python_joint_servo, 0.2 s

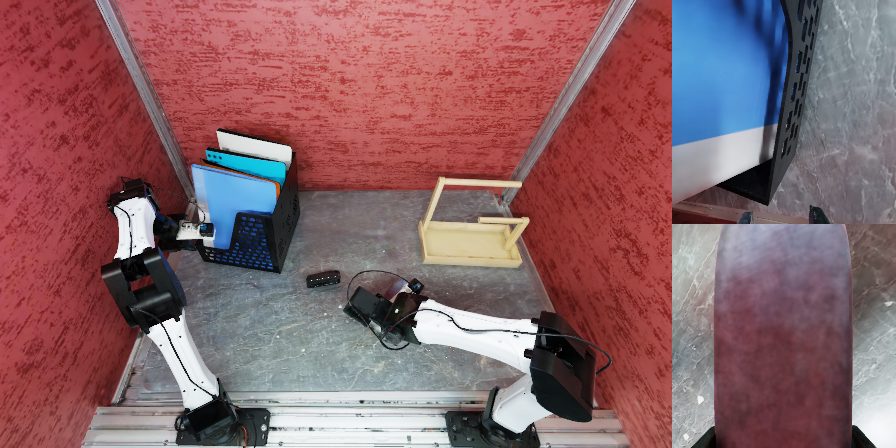R joints 59 93 63 -48 28 97, 235 -70 103, 51 -9 -86, -59 -76 -27, 62. L joints 28 126 118 -75 20 117, 432 463 130, 26 -26 -93, -96 -1 -26, 28. Camera -110 66 895, 63 -1 -78, 0 -100 2
right.servo_j([1.036, 1.618, 1.098, -0.836, 0.495, 1.695])
right.gripper.move(0.062)
left.servo_j([0.494, 2.203, 2.054, -1.301, 0.356, 2.046])
left.gripper.move(0.028)

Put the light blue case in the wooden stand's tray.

right.servo_j([0.923, 1.553, 1.082, -0.840, 0.512, 1.709])
right.gripper.move(0.021)
